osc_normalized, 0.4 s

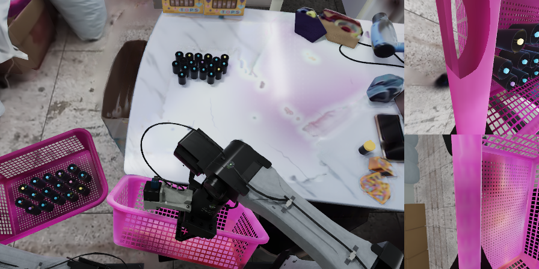R 84 20 237, -44 48 -76, 84 -8 -53, 11. L 160 563 -17, 20 -47 -86, 34 -79 51, 12. Camera 4 -6 868, 43 -3 -90, -1 -100 3

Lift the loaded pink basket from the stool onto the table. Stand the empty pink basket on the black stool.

[0.188, 0.090, -0.454, -0.108, 0.086, 0.066, 1.00, 0.170, -0.129, 0.410, -0.003, 0.003, 0.054, 1.00]
